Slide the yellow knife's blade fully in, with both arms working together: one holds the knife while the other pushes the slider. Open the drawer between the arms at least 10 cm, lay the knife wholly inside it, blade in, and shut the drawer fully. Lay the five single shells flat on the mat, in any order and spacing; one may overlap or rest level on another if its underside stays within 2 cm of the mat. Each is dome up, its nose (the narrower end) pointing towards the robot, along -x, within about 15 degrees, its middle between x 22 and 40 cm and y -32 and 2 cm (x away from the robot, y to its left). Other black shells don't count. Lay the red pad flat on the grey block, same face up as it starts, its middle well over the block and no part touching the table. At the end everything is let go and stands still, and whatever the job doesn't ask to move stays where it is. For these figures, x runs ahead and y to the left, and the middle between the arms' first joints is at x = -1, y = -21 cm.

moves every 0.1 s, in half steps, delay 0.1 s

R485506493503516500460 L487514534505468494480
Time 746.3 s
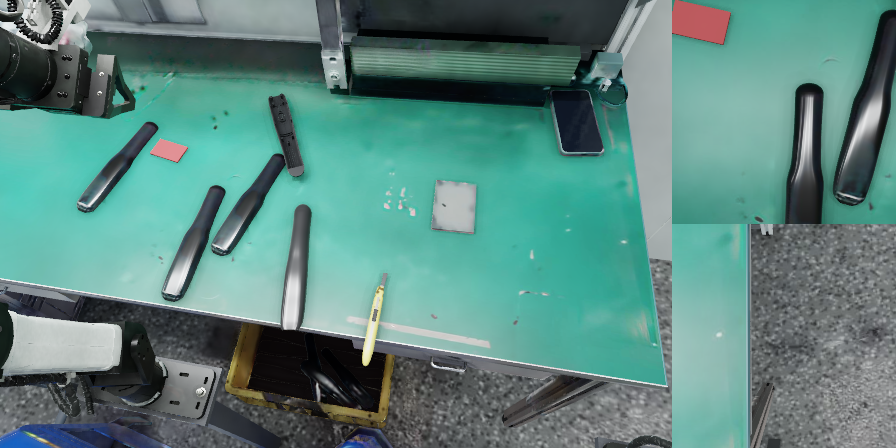C559 R615597319508587548598501481094 L415597358509588547598500480094

R469512488504530499460 L474528567508436487480
R425520477507532500477 L468560596506412481489
R394514468513532501500 L467580616505402479500
R376514463517528503500 L468598624504396478500
R377518465518530504500 L465600628507392478500
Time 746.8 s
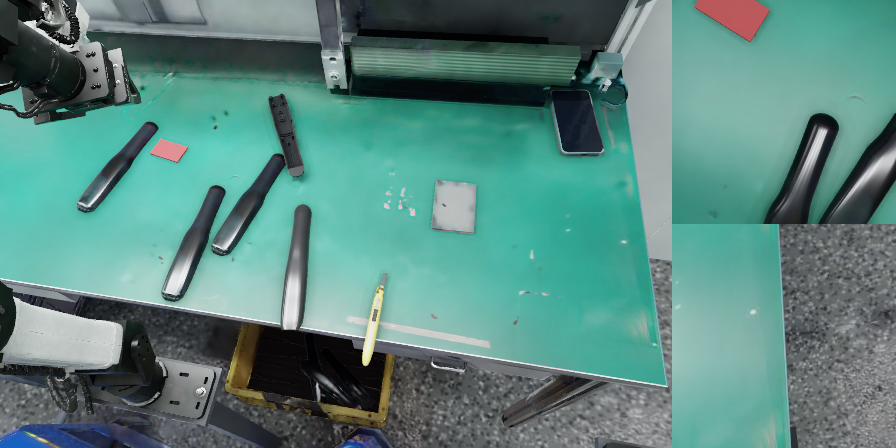C559 R595603315510588547597501478053 L411612371497591542596492525075

R378524469516528506500 L464598626509390479500
R377526475516528506500 L465596623512390479500
R377526475516528506500 L467598616513398484500
R375530476513528505500 L469596612511406487500
R378538476510526503500 L475570596511426492500
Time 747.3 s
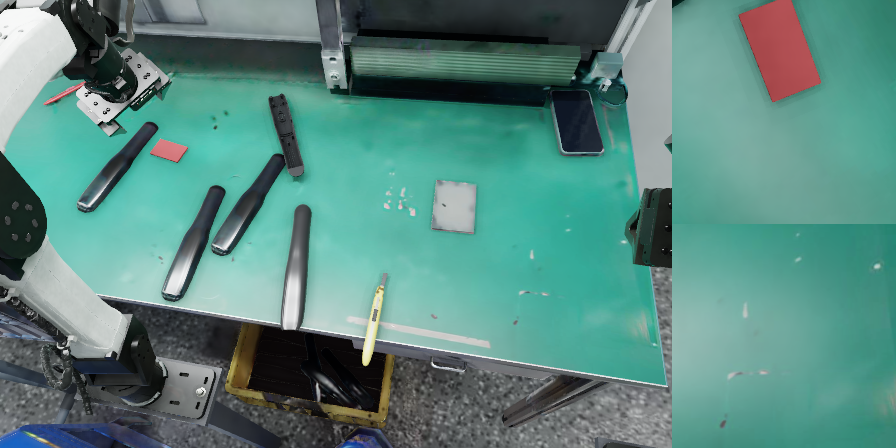C559 R563610307506586551598505480053 L406638390484594530562486577075

R378538474510526503500 L480542586515444497500
R380534472511524502500 L483506556516464501500
R377526475512520504500 L487488536514478502500
R373518477515518504500 L490482524511488505500
R373516477514518502500 L489484520508492504500
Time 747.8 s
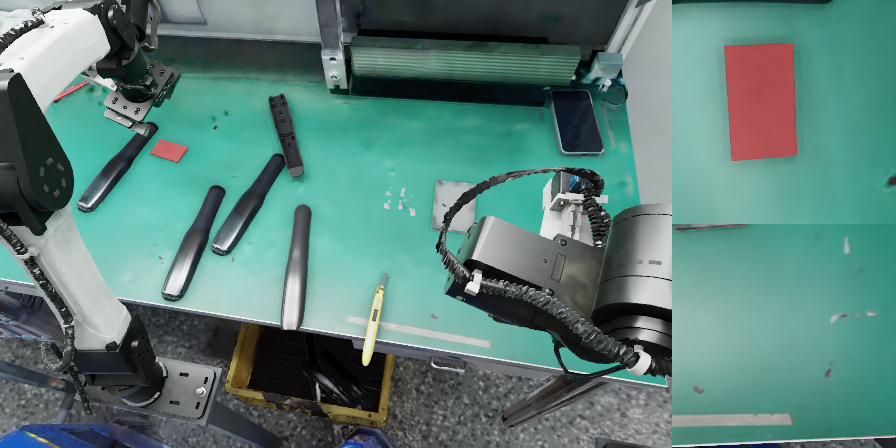C559 R533621300510585551597503477053 L404645398480594528543482588075

R373520477513516501500 L491484519506494505500
R379522475512514496500 L491486519506496505500
R387522475511510495500 L492492513505496507500
R390522473510508493500 L493500505
R416516479509506491500 L497504502
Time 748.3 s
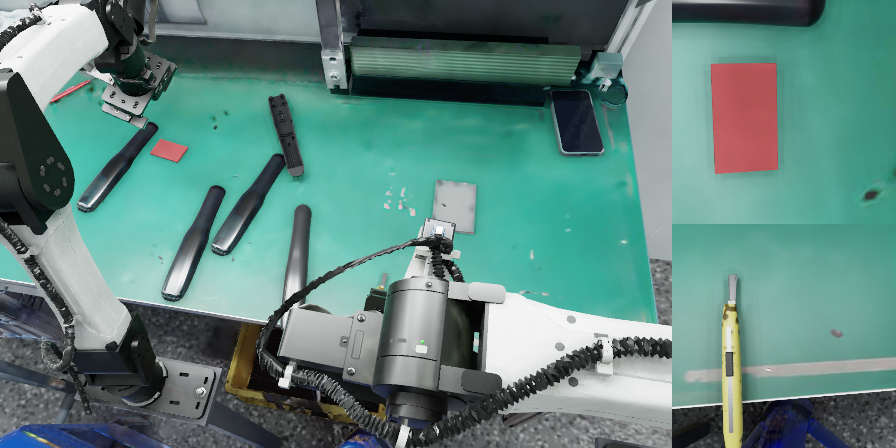C559 R501629294507584554596509474053 L403643400477592531541480589075

R442510484509506491500
R487500492508504487500
R513490498508504487500 L504498502
R527488500507502485500 L504498502
R527490500507502485500 L503498500
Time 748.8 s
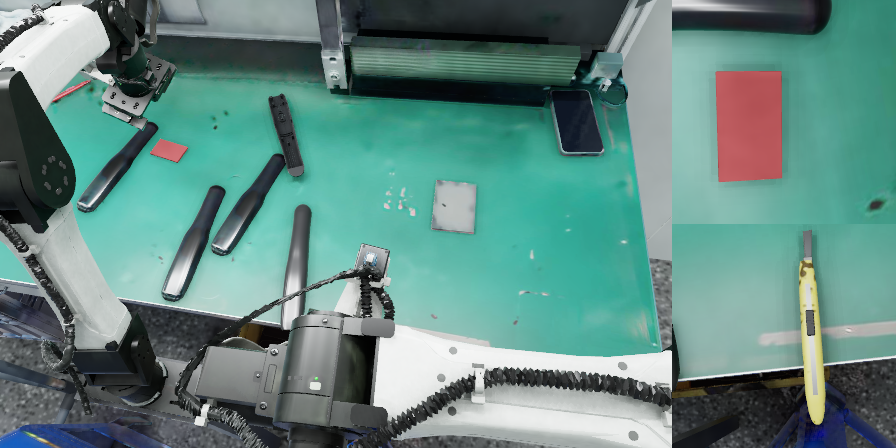C559 R491632292506583555595511472053 L403644401476592531541481589075

R524490500507502485500
R524490500507502485500
R522492499505500487500
R519498499504500488500
R514502500500500490500
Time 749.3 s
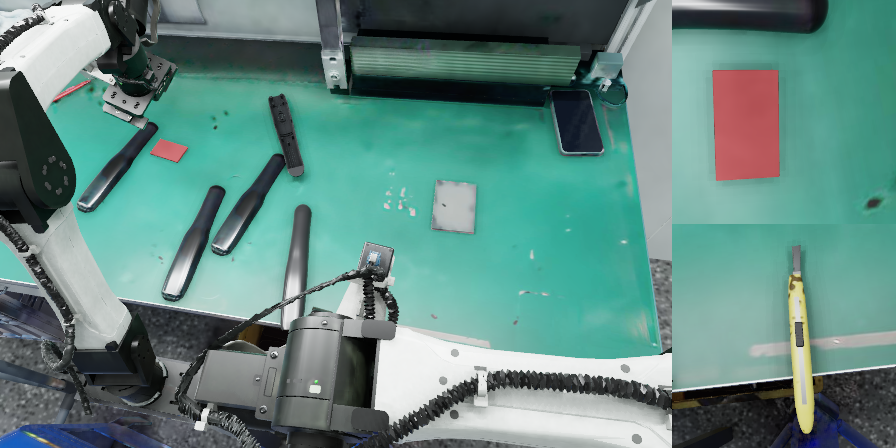C559 R493630292510582557596508472053 L403644401476592531541481589075

R507502500
hold
hold
hold
hold
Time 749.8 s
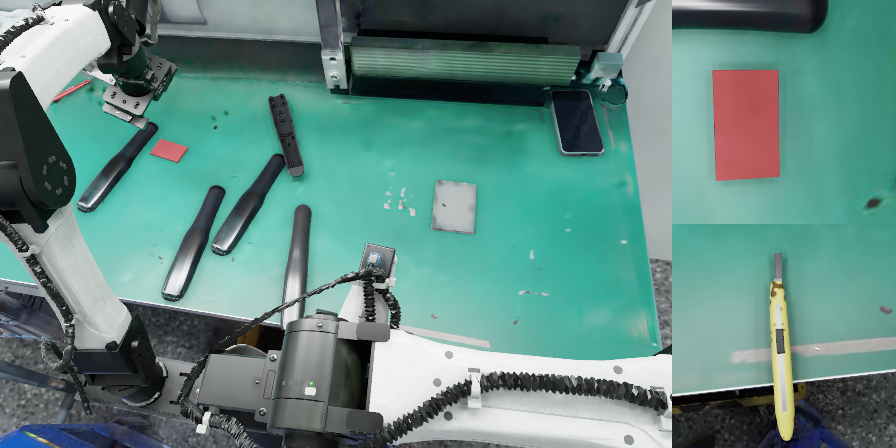C559 R494630292512581557596505472053 L403644401476592531541481589075

hold
R476530515510498507500 L497528492498504497500
R456558528519494513500 L494556485495506496500
R462612539523492505500 L484598484475504493500
R471644542523490498500 L477620489457504491500
R478654538521490495500 L472620522459502490500
R481658536517492493500 L473612539464502491500
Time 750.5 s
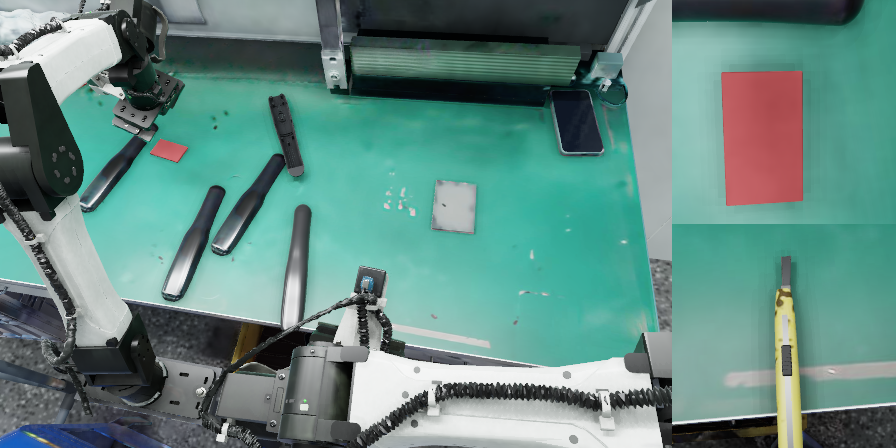C559 R493651296515574565597502475053 L400659404478595521541490591075

R485634528512494496500 L485590510474502491500
R489610523507496500500 L494576485478502493500
R493578515505496504500 L499562464480502492500
R498558514504496502500 L498562460481502494500
R501538512 L498558460481502494500
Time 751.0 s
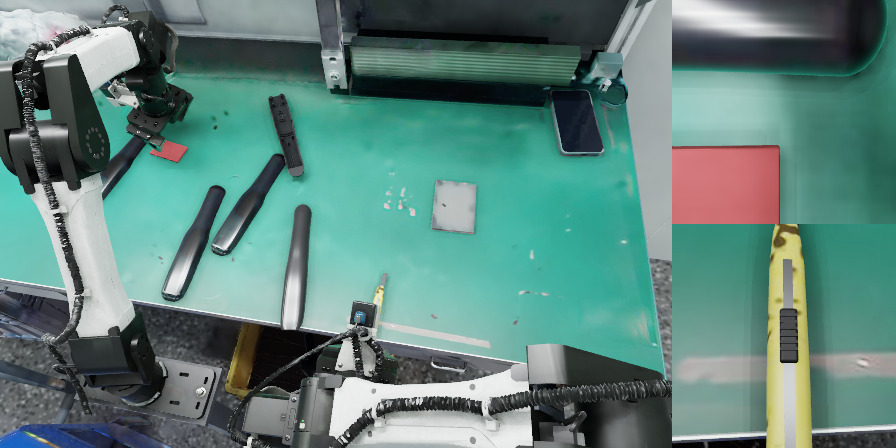C559 R493672298517571568597499478053 L399671407479597513541496591075

R501524512 L497548465484502494500
R503516510 L497534475487502495500
R504514509 L497530475488502494500
R507514510 L497530475488502494500
R506510508 L497528475489502495500
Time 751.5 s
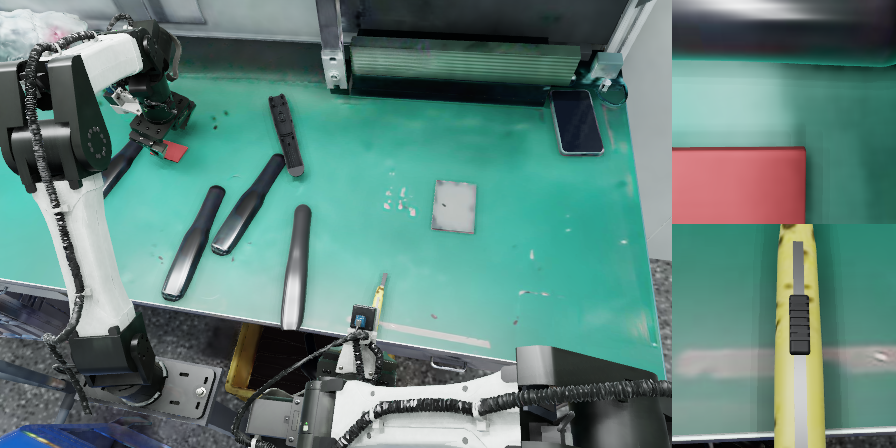C559 R493674298515571569598499479053 L399673406480597511541498591075

R503506508 L495526476489500495500
R502502506 L497518482490500497500
R502502503 L501508492
L500508493
L501508494
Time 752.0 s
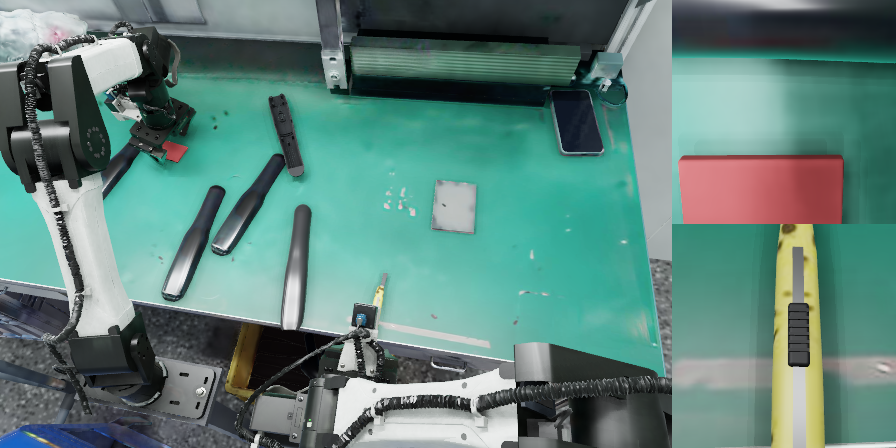C559 R493675299515571569598499479053 L398676404481598508542500591075

L501508494
L501508494
L501508494
L501508494
L499506496
L499508496
L501508494
L501508494
L499506496
L499504496
R500500500500500500460 L501504494497500500460
R500500500500500500460 L499504496497500500460
R500500500500500500468 L500504497499500498460
R500500500500500500486 L502504499499500498462
R500500500500500500487 L502504499500500500463
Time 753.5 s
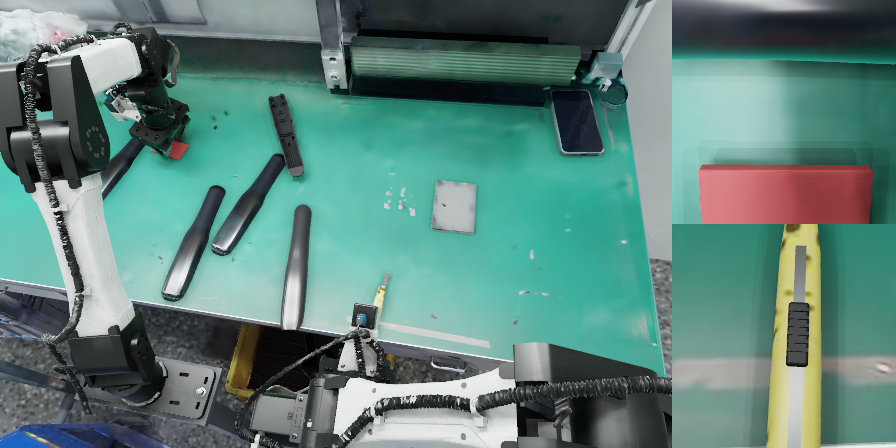C559 R493675299515571569598499479014 L398676404482598508542501591039

R500500500500500500487 L503504498500500500463
R500500500500500500487 L502504499
R479474505500490503490 L503476490494504499490
R458446510500480507490 L504448482490506500490
R459430515500454510490 L527408508507522503490
R463414517502434516490 L547372538526536506490
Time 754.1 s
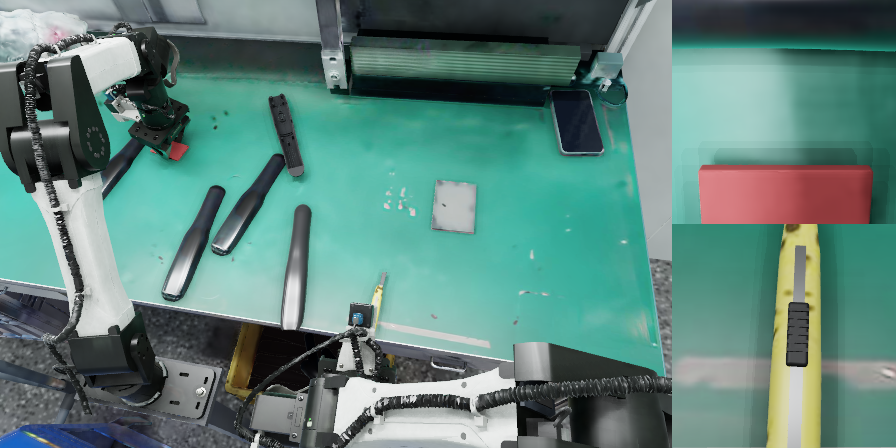C559 R492675300513571570599495487014 L399674403483598505544503590039

R488408518500414517490 L582364501532554507490
R491408519499400520490 L613352459536566509490
R496424515499390520490 L639368436526574506490
R493436510499384520490 L647392447518576504490
R489442505499378523490 L651422474511574505490
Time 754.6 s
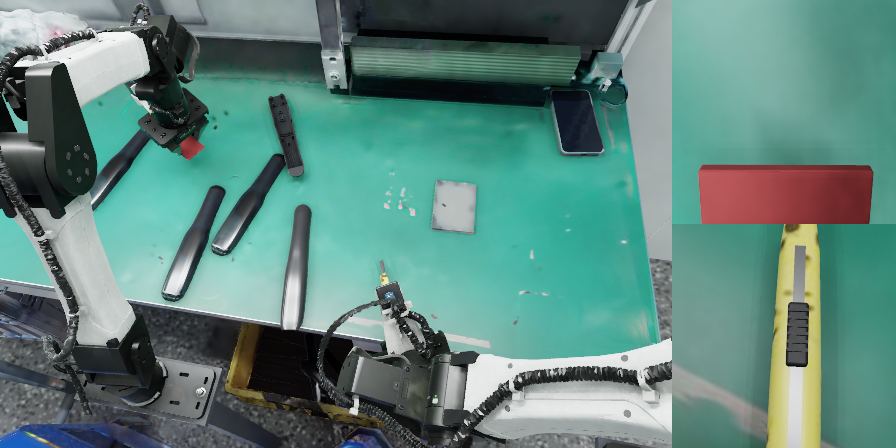C559 R509670303484577562592490537014 L419659393486597518575499566039

R486438500499374526490 L655444473502574506490
R488434496501372529490 L656448468503574505490
R493432493503370532490 L659446468505574504490
R501432487503370532490 L657450462508576501490
R508434484503372532490 L656452458510576500490
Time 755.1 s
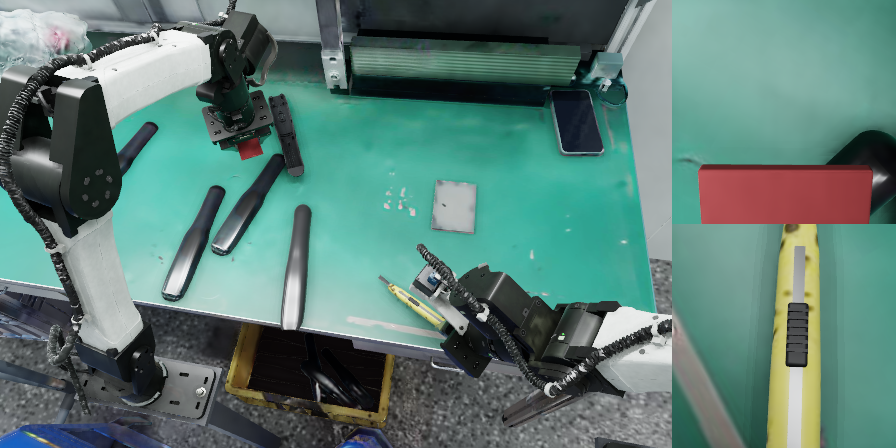C559 R523670308454583532556499583014 L450656386493597522597501523039

R516434481503374532490 L655460452509576499490
R520430483502376533490 L658458454510576497490
R510422507505388535490 L660460455509578496490
R509426520505402535490 L660462453509578496490
R499434520504424534490 L658464449509578496490
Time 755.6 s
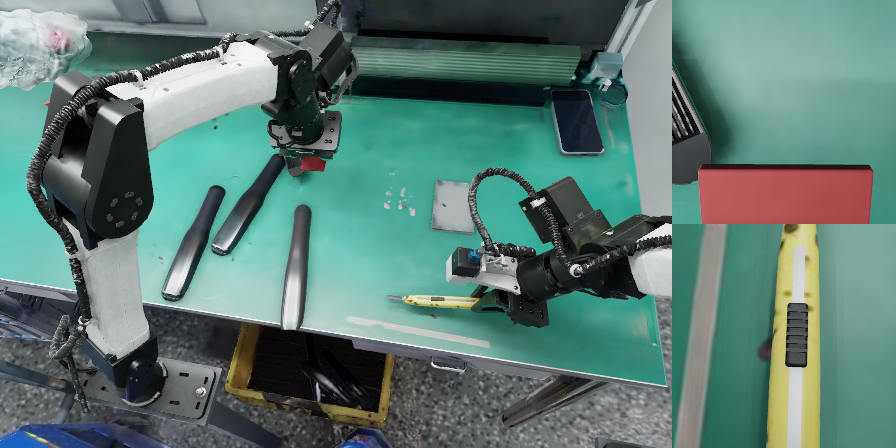C559 R534666315440580497502504600014 L481655376505597523596501473039

R493440517505442531490 L654464444507580495490
R482448498502460528490 L652466441507580495490
R476452490501472526490 L650466438504578495490
R474454487500482524490 L646466440504574495490
R473456492500490524490 L646464443505570494490
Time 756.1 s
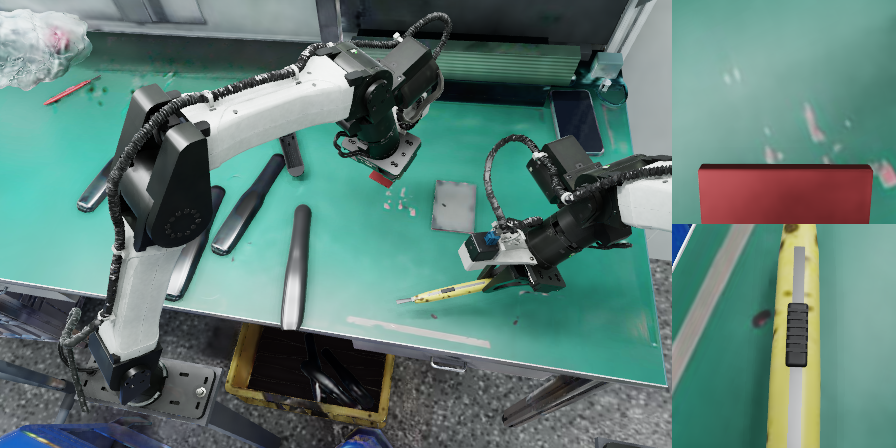C559 R537663318439578484480504598014 L509655367516597520576501434039

R473456500502494523490 L622462455506554491490
R472456502501494522490 L598460465507542490490
R475458503501496522490 L554462476504524492490
R478466501500498517490 L524464483504514495490
R485478496499498513490 L508466487502508496490
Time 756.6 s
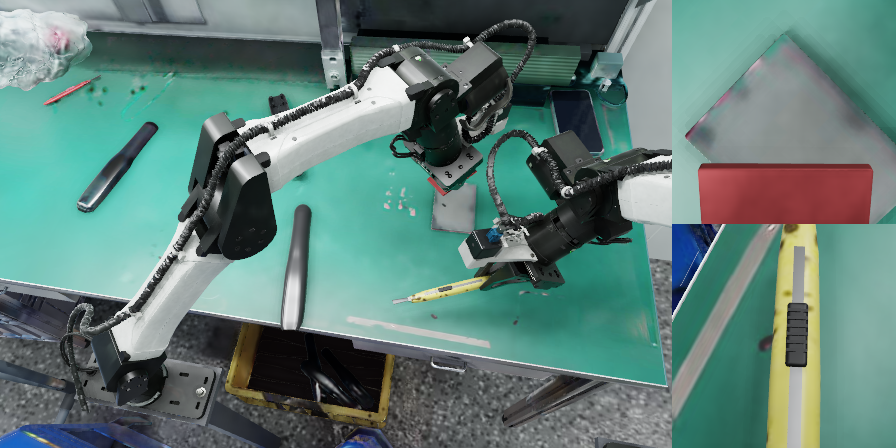C559 R534660318435574482476502597014 L529655362525595516554500416039

R490484497499500508490 L507464490502506496490
R494488499 L510464490504504495490
R497492500 L512464489504504495490
R498494501 L510470493504502495490
R501496502 L507474493504502495490
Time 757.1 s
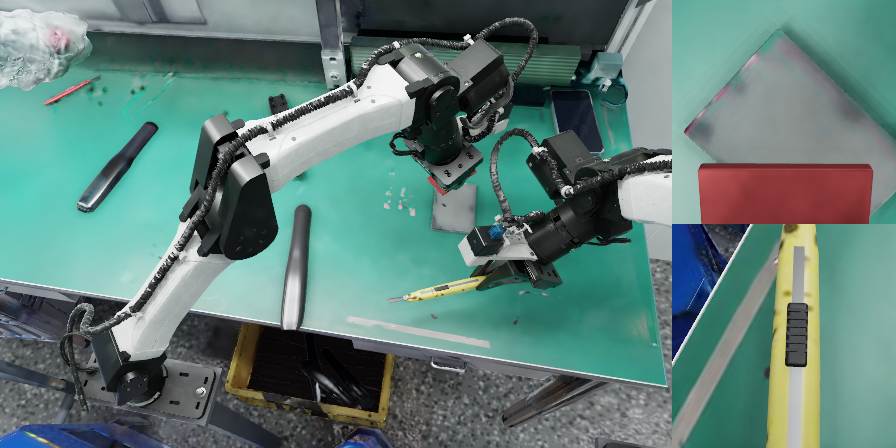C559 R533659317432571481475503597014 L529653361525595516553500415039

R501496502 L505478494
R501496502 L505480497
L503482500
L501482502
L501482502
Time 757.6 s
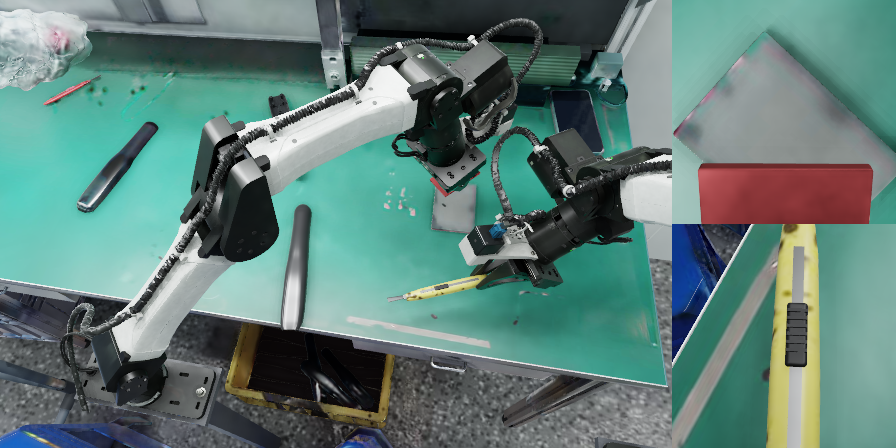C559 R533658318432571482475502597014 L530653360526595516552500414039

L500482503
L500486503
L500492503
hold
L501508502
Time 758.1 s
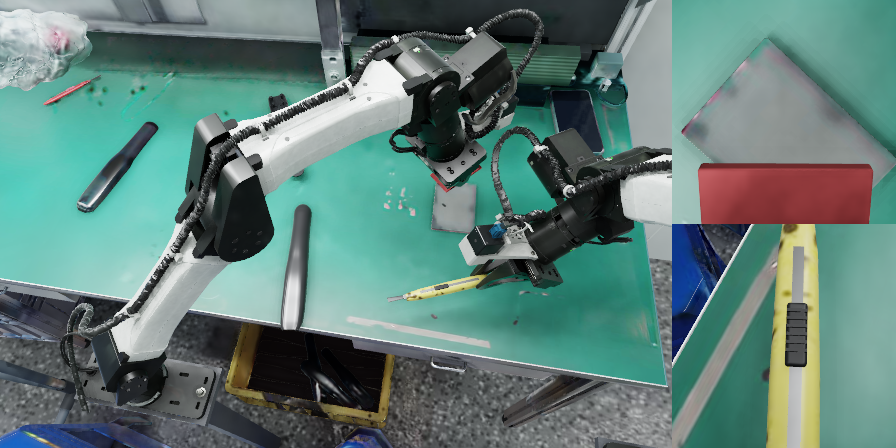C559 R533658318432571482475502597014 L530650360527595517552500414039

L501508502
L502506503
L503504505
L503502505
L502502503
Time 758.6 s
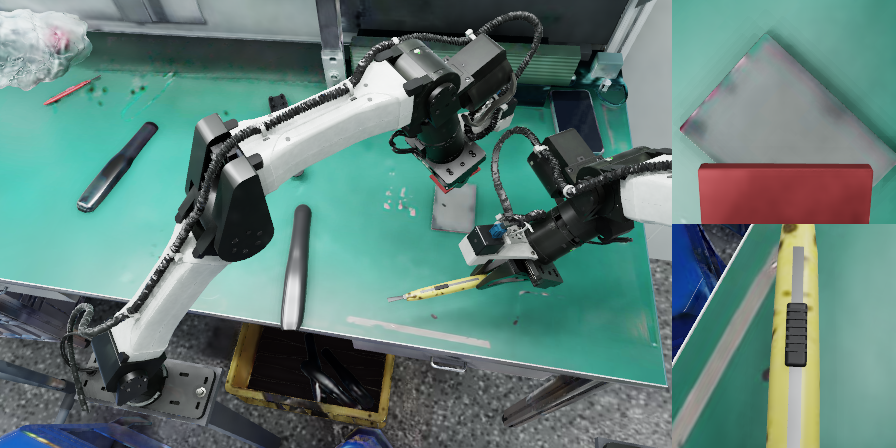C559 R533658318432571482475502597014 L530650360527595516552500414039

L502502503
L501504502
hold
hold
hold
hold
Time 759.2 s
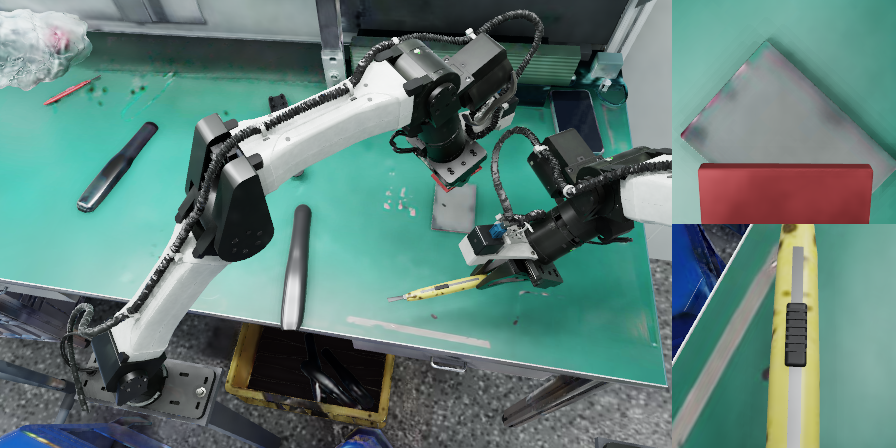C559 R533658318432571482476502597014 L530650360528595517552500414039

L508526504
L516548508498502501490
L519578509496502505490
L516608508494502512490
L512620506492502513490
L511608505494502512490
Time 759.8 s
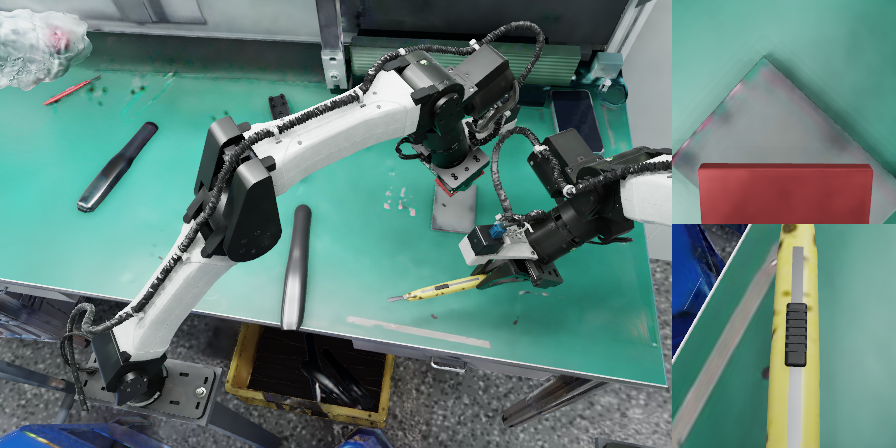C559 R533658318432571482476502597014 L532661361525596515552500414039

L507578503496502508490
L500562500496502505490
L499548498
L495544496496502505490
L498532497496502505490
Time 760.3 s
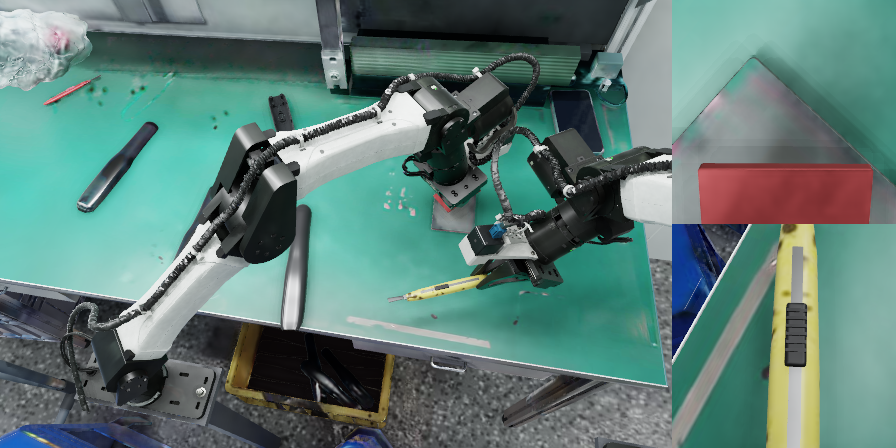C559 R533658318432571482476502597014 L533668362523596514552500414039

L498528497
L495528496496502505490
L495528496496502505490
L495528496496502505490
L496526498
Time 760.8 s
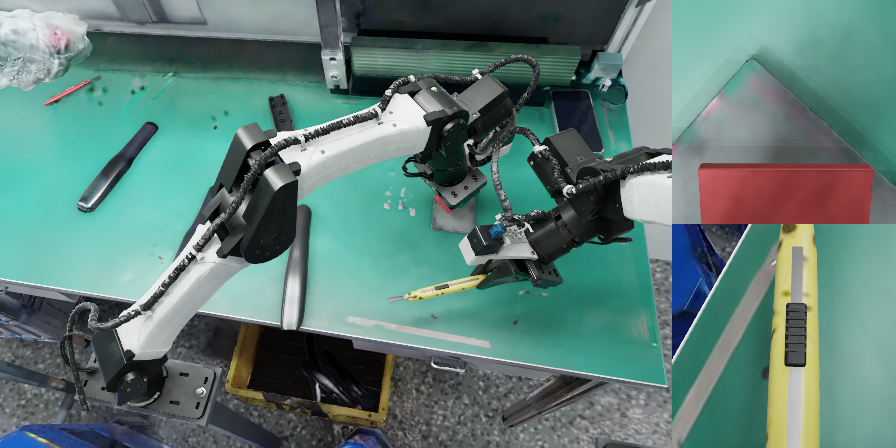C559 R533658318432571482476502597014 L533669362523596514551500414039

L498518497
L500506497
L502494499
L503490500
L503490500
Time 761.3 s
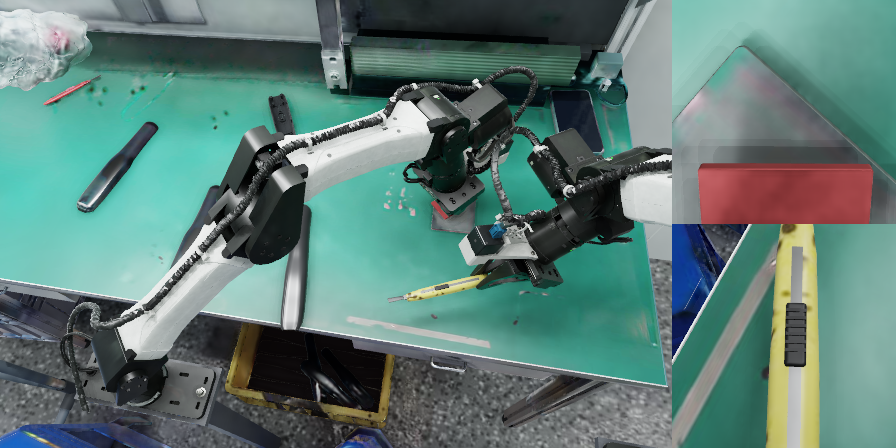C559 R533658318432571482476502597014 L533673361521597512551500414039

L503492500
L503492500
L500492500
L500494500
L498496501
L497496500
L497498500
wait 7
L499508498
L499516498
L499516498500500500530
L500514500500500500530
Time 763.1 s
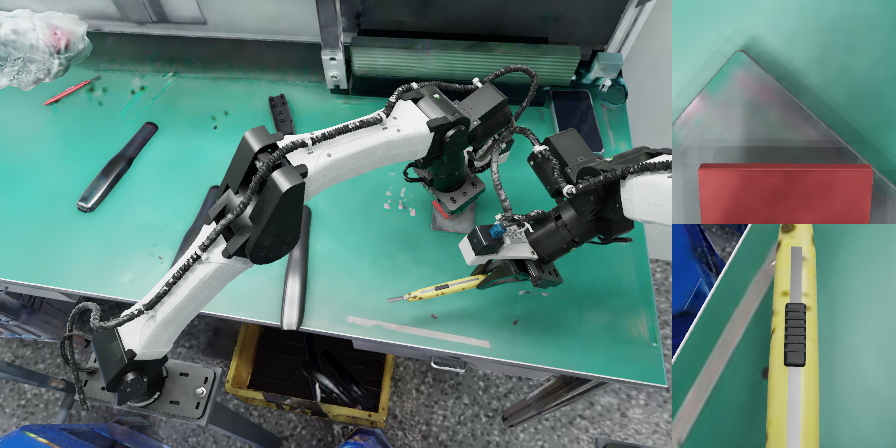C559 R533658318432571482476502597014 L532674361520597512551500414041

L505504504503500498526
L509500506
L509500506
L507500507
L516466508503492490500
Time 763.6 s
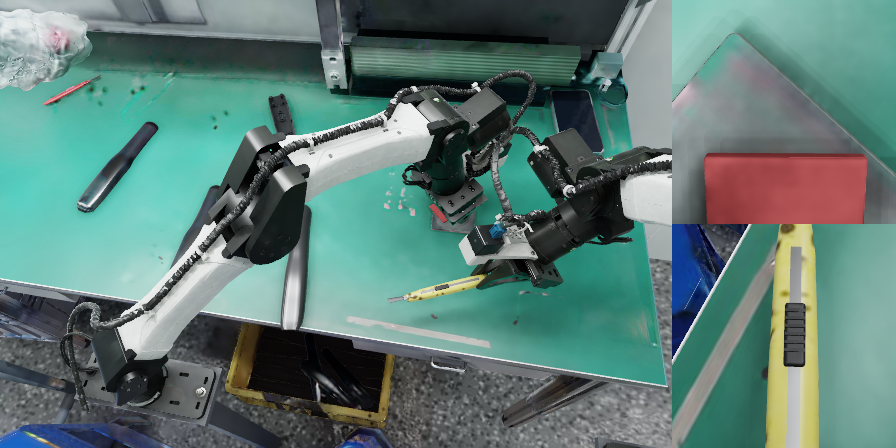C559 R533658318432571482476502597014 L532674361520597512551500414067

L525432511501484484500
L542386522502464462500
L556350527501446443500
L517366486489432436460
L491378450481424432460
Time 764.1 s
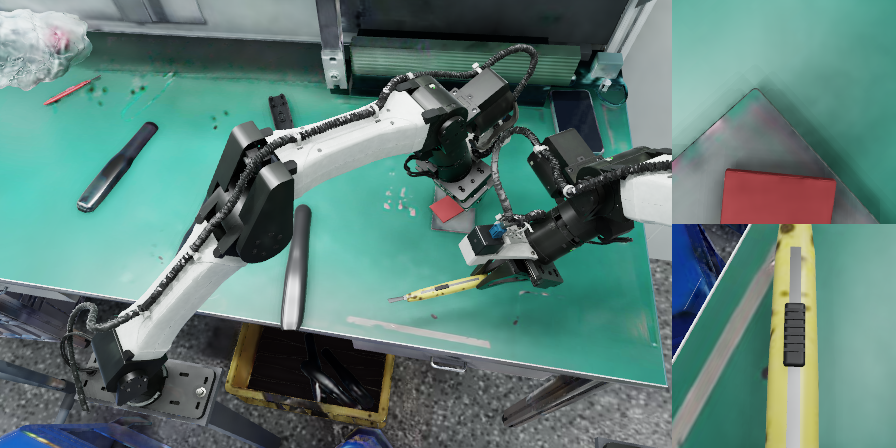C559 R533658318432571482476502597014 L536662362533593517566490425049

L469402422472422429460
L483408414469424422473
L491418411464426418484
L489422412458428417500
L490418417454432415500
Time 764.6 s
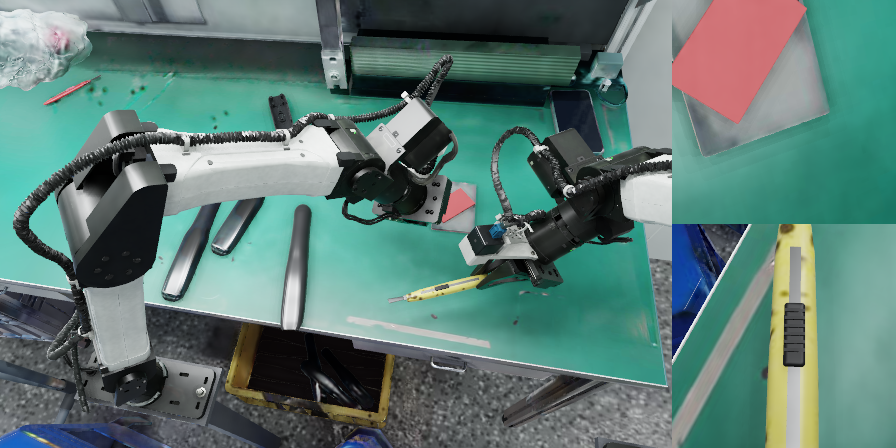C559 R533658318432571482476502597014 L520654341553583519583455466000

L490414417450436413500
L489424422453446420500
L490438427456454428500
L509464437466468446500
L528484443477478460500
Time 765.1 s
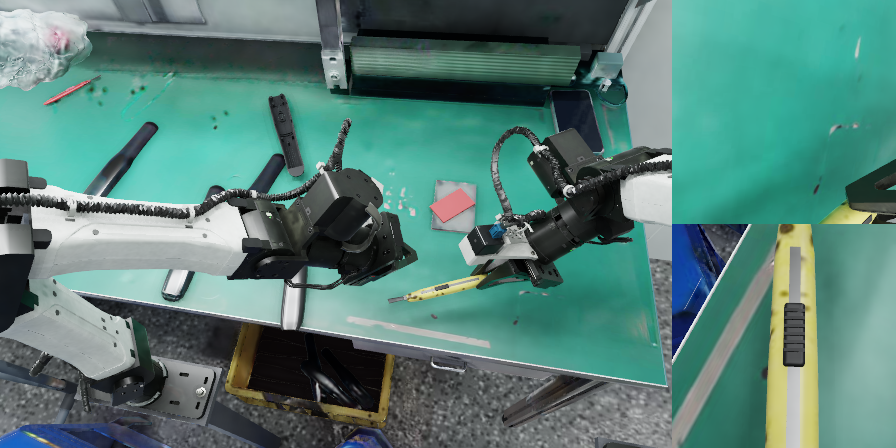C559 R533658318432571482476502597014 L511650321573566518566425506000

L544502459487486475500
L542520470494490485500
L530522491497490492500
L518516504499490496500
L512498514501490494500
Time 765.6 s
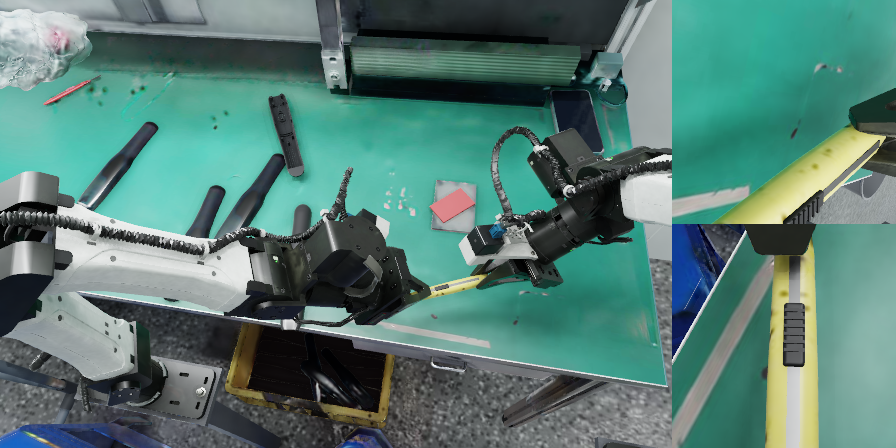C559 R533658318432571482476502597014 L516654313577562515560421513000

L512494514503492493500
L510496510503492493500
L508498511502494496500
L506500508502494496500
L503502505
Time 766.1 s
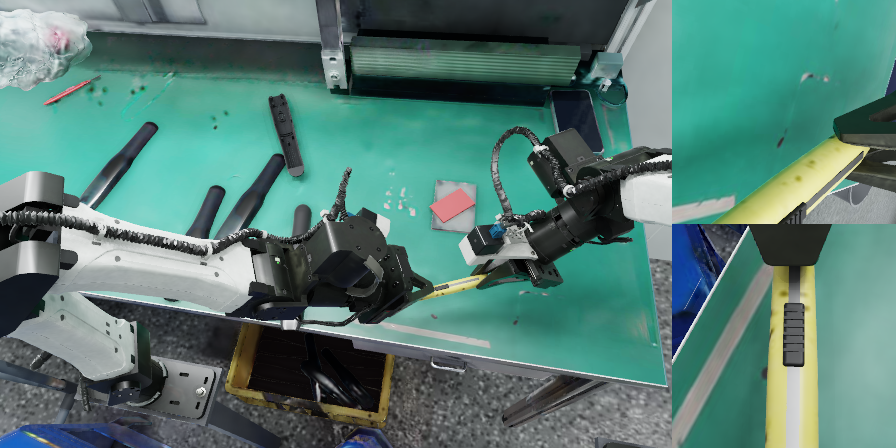C559 R533658318432571482476502597014 L517653314578560517558420514000

hold
hold
hold
L498504497
L499504498
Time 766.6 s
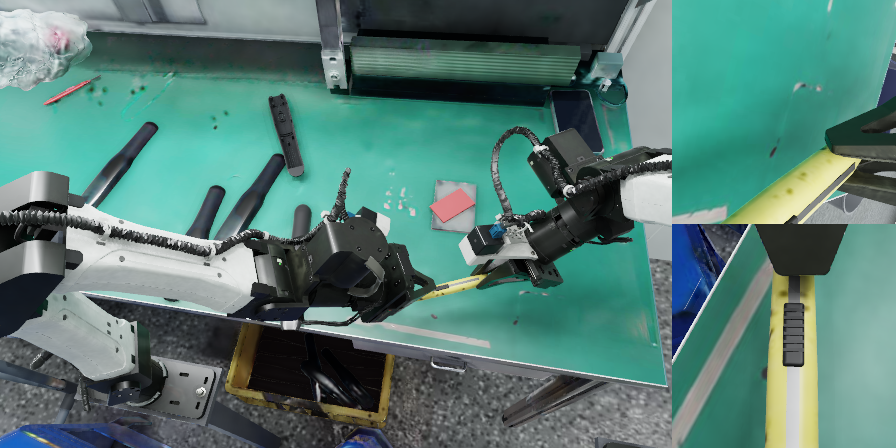C559 R533658318432571482476502597014 L517653315579559519557419514000

hold
hold
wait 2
L502508499499502498500
L504514499501502494500
L500530497499502498500
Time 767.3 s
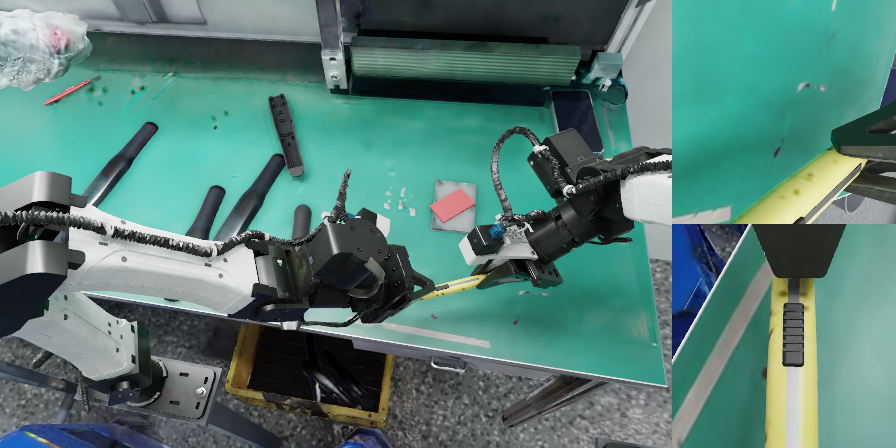C559 R533658318432571482476502597014 L517654315579559519557419514000

L495536496498502501500
L498520497
L497514495
R496496498 L495512496
R496496498 L495512496
